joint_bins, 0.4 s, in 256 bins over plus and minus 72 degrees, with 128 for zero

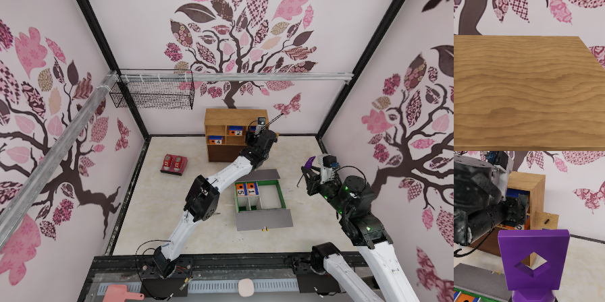R joints 11 35 48 -25 -7 -2, 257 -229 337, 92 31 -21, 32 -95 1, 20. L joints -46 136 126 -6 -43 -12, 529 -92 267, 98 -5 -19, -5 -100 0, 72. Camera -112 77 890, 64 -2 -77, -2 -100 1

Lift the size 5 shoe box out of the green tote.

128 128 128 128 128 128 42 126 122 119 132 125 127 195
